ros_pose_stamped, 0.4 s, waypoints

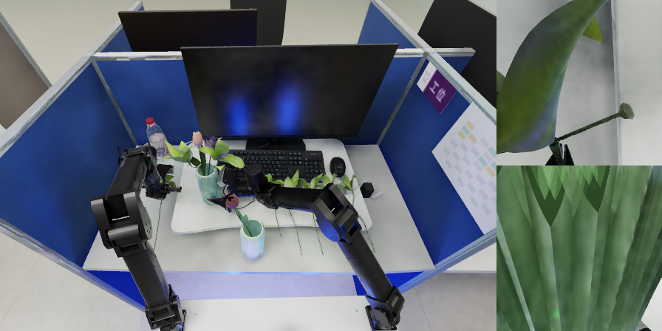R 397 209 105, 10 97 -21, 100 -10 -1, 72. L 383 397 88, 9 4 -100, -13 -99 -5, 3. Camera -114 72 854, 64 0 -77, -2 -100 -2
right_pose: {position: {x: 0.3974, y: 0.2085, z: 0.1045}, orientation: {x: -0.578, y: -0.520, z: -0.465, w: 0.424}}
right_gripper: {position: 0.0717}
left_pose: {position: {x: 0.3826, y: 0.3971, z: 0.0877}, orientation: {x: -0.997, y: 0.065, z: -0.043, w: 0.024}}
left_gripper: {position: 0.0033}

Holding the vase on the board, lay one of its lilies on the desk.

right_gripper: {position: 0.0655}
left_pose: {position: {x: 0.3796, y: 0.3998, z: 0.0473}, orientation: {x: -0.997, y: 0.064, z: 0.044, w: 0.028}}
left_gripper: {position: 0.0000}
